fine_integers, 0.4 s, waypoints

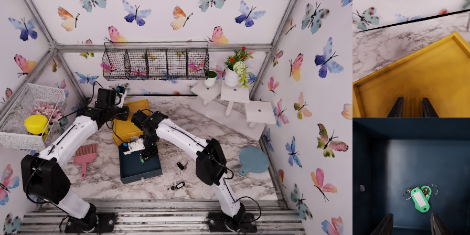R 251 80 152, -13 32 -94, 96 28 -4, 45. L 448 186 237, 70 -18 -69, -25 -97 -1, 21. Camera -117 -62 893, 62 0 -78, 0 -100 0
25070,7997,15210,-17067,-22599,-2582,4486,44835,18650,23696,27846,-3624,11833,2075

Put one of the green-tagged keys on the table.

26487,8471,11601,-16108,-23366,-2669,4548,43566,19092,21028,28451,-3688,10532,1982
